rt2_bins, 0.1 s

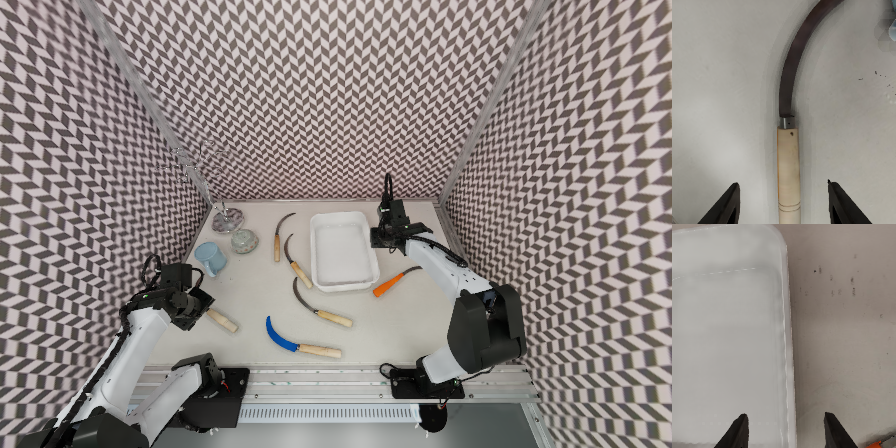R 410 -200 161, 56 14 -82, 10 -99 -10, 42. L 181 380 93, 23 24 -94, 87 -49 9, 53. Camera -42 -58 798, 63 1 -78, 0 -100 -1

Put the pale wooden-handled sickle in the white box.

0 128 128 129 129 127 128 138 128 128 127 128 128 128 115
